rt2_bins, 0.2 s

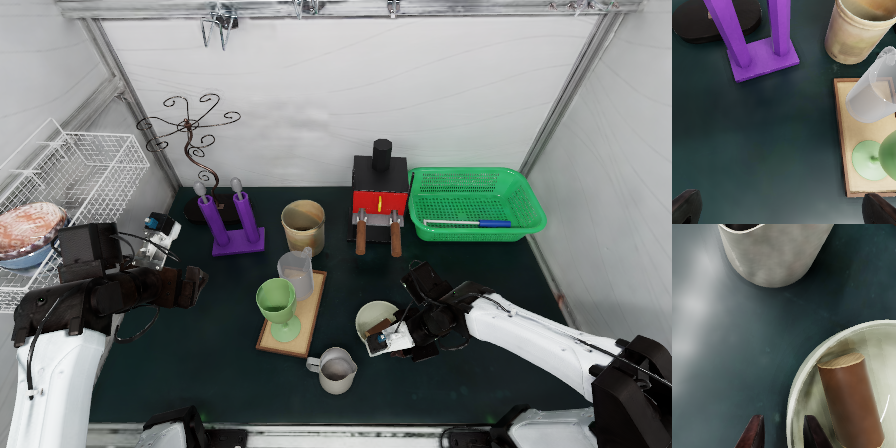R 185 -103 64, -3 44 -90, 94 32 13, 25. L 250 319 259, 66 -14 -74, -21 -98 -1, 94. Camera -78 14 792, 65 1 -76, 1 -100 -1

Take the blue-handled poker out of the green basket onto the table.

0 133 126 148 125 123 128 185 128 128 128 128 128 128 1
